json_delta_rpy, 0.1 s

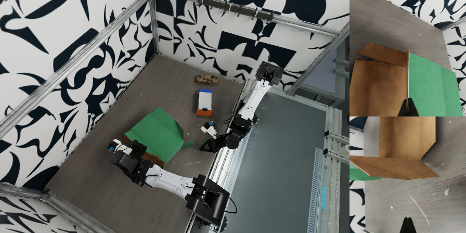R 136 47 85, 67 49 -56, -17 -63 -76, 0. L 423 191 174, 53 -68 -50, -19 -68 71, 3. Camera 127 384 944, 22 -45 -87, -90 -44 0

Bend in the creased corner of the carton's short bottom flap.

{"right": {"position": {"x": 3.6, "y": 2.1, "z": -1.9}, "rotation": {"roll": 0.0, "pitch": 0.2, "yaw": 0.1}}, "left": {"grip": 0.00}}
